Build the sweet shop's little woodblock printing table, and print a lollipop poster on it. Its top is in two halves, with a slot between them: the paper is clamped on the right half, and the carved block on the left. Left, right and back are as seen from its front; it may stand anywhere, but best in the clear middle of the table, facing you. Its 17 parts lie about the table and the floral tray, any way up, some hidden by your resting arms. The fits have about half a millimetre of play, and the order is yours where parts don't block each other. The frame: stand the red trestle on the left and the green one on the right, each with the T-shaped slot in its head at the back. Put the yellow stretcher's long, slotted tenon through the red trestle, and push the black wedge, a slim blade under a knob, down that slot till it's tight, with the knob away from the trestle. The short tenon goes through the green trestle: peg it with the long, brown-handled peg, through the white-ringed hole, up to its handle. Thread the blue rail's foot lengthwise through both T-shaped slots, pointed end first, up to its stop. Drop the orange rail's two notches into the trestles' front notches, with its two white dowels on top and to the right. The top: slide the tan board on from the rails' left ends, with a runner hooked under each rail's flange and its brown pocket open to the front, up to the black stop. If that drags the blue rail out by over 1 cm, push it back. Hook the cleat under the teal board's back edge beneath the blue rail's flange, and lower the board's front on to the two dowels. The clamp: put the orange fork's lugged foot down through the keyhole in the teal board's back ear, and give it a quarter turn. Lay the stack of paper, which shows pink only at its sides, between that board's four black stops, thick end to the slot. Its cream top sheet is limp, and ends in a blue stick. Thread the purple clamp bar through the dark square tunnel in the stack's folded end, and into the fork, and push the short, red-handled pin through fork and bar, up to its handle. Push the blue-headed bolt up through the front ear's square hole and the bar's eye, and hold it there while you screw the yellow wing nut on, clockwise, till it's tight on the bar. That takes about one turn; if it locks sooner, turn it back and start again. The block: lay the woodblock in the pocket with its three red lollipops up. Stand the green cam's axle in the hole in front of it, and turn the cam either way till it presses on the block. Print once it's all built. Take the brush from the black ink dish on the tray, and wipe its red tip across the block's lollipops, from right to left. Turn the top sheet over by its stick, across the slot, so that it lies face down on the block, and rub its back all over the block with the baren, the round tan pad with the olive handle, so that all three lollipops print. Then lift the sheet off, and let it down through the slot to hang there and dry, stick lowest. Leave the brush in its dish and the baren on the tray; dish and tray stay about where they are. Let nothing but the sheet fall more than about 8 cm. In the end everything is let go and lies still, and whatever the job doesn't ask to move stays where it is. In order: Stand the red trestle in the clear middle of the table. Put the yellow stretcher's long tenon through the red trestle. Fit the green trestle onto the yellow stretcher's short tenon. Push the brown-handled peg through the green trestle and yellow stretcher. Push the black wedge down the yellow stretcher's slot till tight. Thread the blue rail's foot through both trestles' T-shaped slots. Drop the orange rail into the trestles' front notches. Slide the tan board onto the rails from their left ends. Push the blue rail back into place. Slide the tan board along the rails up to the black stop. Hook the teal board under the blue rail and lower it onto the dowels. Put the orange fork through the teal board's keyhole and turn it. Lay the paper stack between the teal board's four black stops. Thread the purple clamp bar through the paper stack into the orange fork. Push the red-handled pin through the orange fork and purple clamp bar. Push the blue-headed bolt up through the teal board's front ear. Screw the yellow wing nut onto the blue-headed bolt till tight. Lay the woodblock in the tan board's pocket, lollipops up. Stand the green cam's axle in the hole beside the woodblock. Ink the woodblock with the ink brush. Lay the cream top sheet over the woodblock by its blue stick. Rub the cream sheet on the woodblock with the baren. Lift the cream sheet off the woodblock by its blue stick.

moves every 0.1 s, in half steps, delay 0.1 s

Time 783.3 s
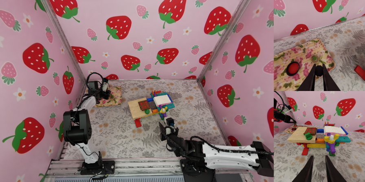C550 R539672332471526592595499530032 L444688404531563571593496463017

L439444566544482503490
L424450569544480503490
L435446565543484502490
L434448562541484504490
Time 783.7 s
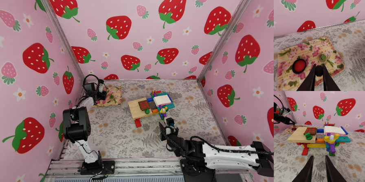C550 R539672332471526592595499530032 L435694406525563574596495471017

L436446561543484505490
L426454560545482506490
L437448557543484508490
L444452555543486508490
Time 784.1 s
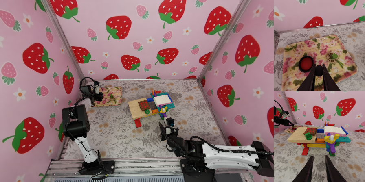C550 R539672332471526592595499530032 L426700407520562576598494479017

L452446557543488508490
L452444557543490508490
L452444554543490508490
L459440552542490509490
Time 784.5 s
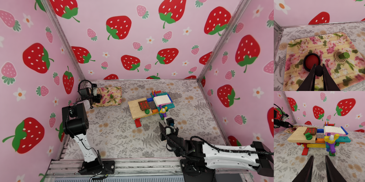C550 R539672332471526592595499530032 L420705407516562577598494484017

L469432552542494509490
L477438549539496509490
L480442546536496510490
L482448543535496508490
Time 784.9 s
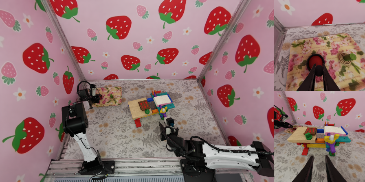C550 R539672332471526592595499530032 L418706409515559580599495485017

L484454541532496509490
L485460540532496509490
L485462537529496509490
L486462532528498508490
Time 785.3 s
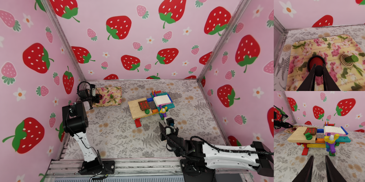C550 R539672332471526592595499530032 L418706410514556582599496485017

L487462531525498508490
L488462529523498507490
L488462529523496507490
L488462529523496507490
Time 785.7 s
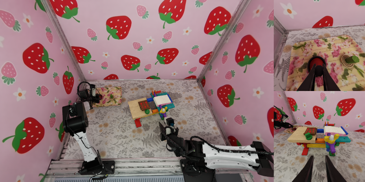C550 R539672332471526592595499530032 L418706410514555582599497485017

L487462528523496507490
L489462525520498507490
L493460523520500507490
L493452523522500505490
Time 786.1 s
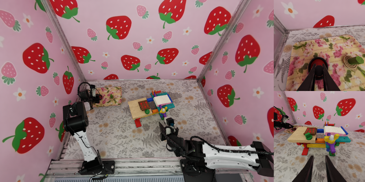C550 R539672332471526592595499530032 L417707411513554583599498487017

L495452522520500504490
L496458517517500504490
L497466513513500503490
L499474510509502502490
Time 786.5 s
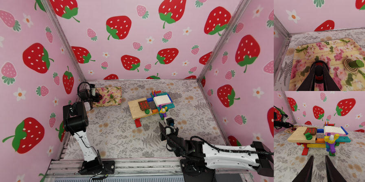C550 R539672332471526592595499530032 L416704413511549586599500487017

L500480506
L500484503
L500486503
L500486503
L500486503
L500486503
L500486503
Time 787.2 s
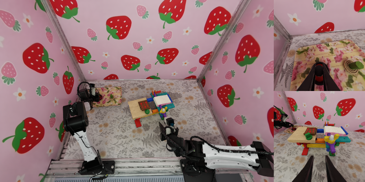C550 R539672332471526592595499530032 L416703414512548587599500486017

L500488503
L499492502
hold
hold
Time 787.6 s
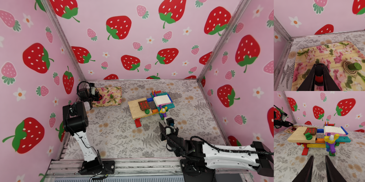C550 R539672332471526592595499530032 L416701414512547588599501486017

L501504498
L501504498
L501504498
L501504498
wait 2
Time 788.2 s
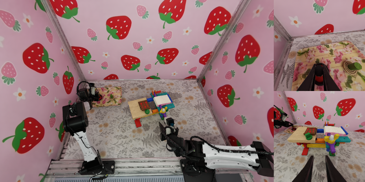C550 R539672332471526592595499530032 L416701414512547587599501486017

L503512500
L504520498
L504526498
L505532497
L505540497
L507548495
L508556494
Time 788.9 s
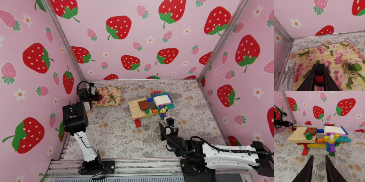C550 R539672332471526592595499530032 L416700415511545589599502486017

L508564494494502498490
L508564491491502498490
L508558491491502498490
L508550491493502499490
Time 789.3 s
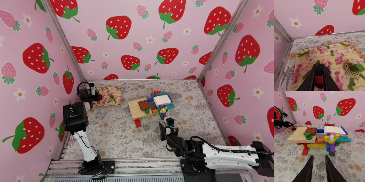C550 R539672332471526592595499530032 L416702415512545589599502486017

L508548491493502499490
L508548491493502499490
L508548491493500499490
L508544491494500498490
L505528494
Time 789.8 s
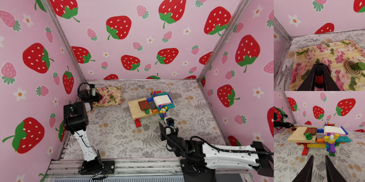C550 R539672332471526592595499530032 L416707414512547588599501486017

L500508500
hold
hold
hold
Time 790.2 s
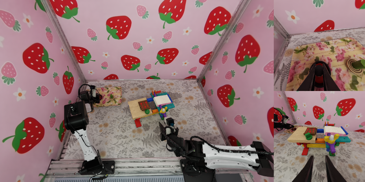C550 R539672332471526592595499530032 L416708414512546588599501486017

hold
L500502500498500499529
L500502500498500499529
L500502500498500499523
hold
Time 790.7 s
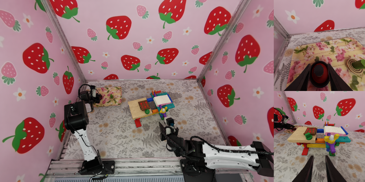C550 R539672332471526592595499530032 L416708414512547588599501486045

hold
hold
hold
hold
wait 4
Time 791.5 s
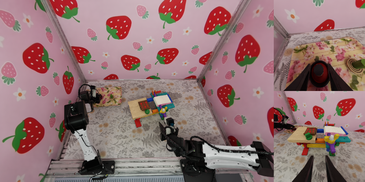C550 R539672332471526592595499530032 L417708413512547587599501486045

hold
hold
L495476491
L492456478
L496430473
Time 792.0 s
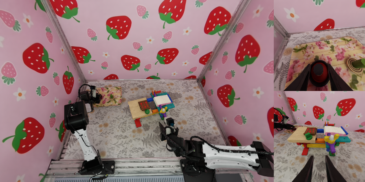C550 R539672332471526592595499530032 L417709413513549586599499486045

L499402470506500502500
L524376487510506503500
L552370500510512503500
L580380510506520502500
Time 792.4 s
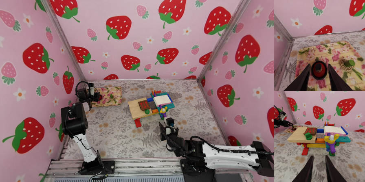C550 R539672332471526592595499530032 L417694411513546588599501485045

L602380518503524503500
L615388516503528503540
L619398508500528503540
L608418499497526503523
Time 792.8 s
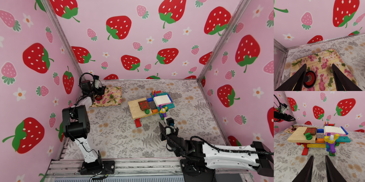C550 R539672332471526592595499530032 L435679416525544586596501472084

L596432495497524503500
L587438490499522504500
L557450488500514506500
L560448488503516505500
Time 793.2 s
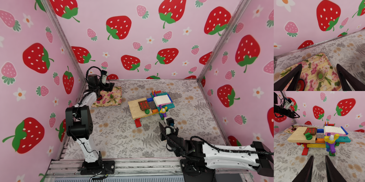C550 R539672332471526592595499530032 L449673418534547581592500461087

L567446489503516505500
L581438490503520505500
L563444490506516505500
L563456488503516505500
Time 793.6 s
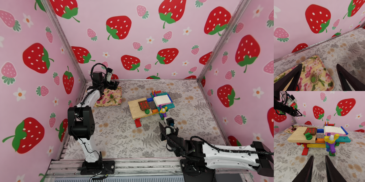C550 R539672332471526592595499530032 L461667418541547578588501453087

L565468482500516506500
L579460483500520506500
L564464486502516504500
L565472484500516506500
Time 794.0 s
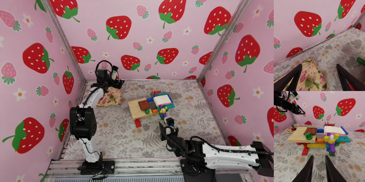C550 R539672332471526592595499530032 L472662416547548574584502446087

L565486482496518507500
L579484480496520507500
L563488485498516506500
L565494479498516506500
